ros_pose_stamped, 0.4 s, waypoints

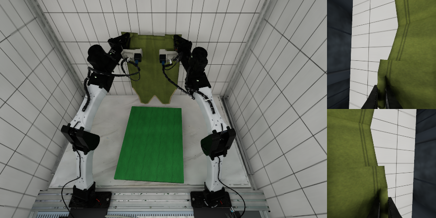R 558 -123 577, 84 39 37, -42 3 91, 11. L 567 97 582, 79 -47 39, 43 -2 -90, 11. Camera -108 -66 886, 63 0 -78, 0 -100 0
right_pose: {position: {x: 0.5580, y: -0.1233, z: 0.5772}, orientation: {x: 0.252, y: 0.501, z: 0.648, w: 0.515}}
right_gripper: {position: 0.0113}
left_pose: {position: {x: 0.5672, y: 0.0967, z: 0.5824}, orientation: {x: -0.225, y: 0.506, z: -0.679, w: 0.482}}
left_gripper: {position: 0.0114}

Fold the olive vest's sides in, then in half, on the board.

right_pose: {position: {x: 0.5551, y: -0.1235, z: 0.5796}, orientation: {x: 0.254, y: 0.500, z: 0.649, w: 0.514}}
right_gripper: {position: 0.0000}
left_pose: {position: {x: 0.5669, y: 0.0964, z: 0.5829}, orientation: {x: -0.226, y: 0.507, z: -0.678, w: 0.481}}
left_gripper: {position: 0.0000}
